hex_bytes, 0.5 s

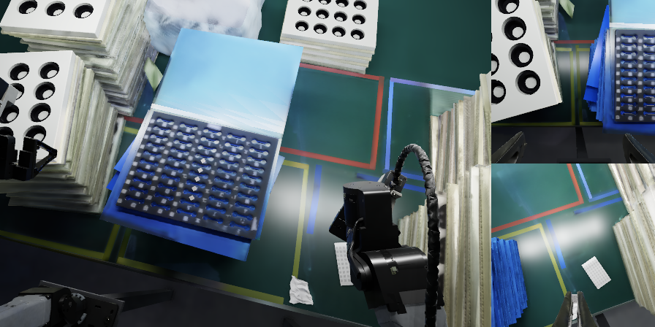R 229 612 118, 30 84 46, 85 -2 -52, 7. L -380 488 213, 12 88 45, 97 -2 -23, 93. Camera 943, 0 93 35, 100 0 0

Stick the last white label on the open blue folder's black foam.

6AA20A655AE27D937FF81800800800800800800000
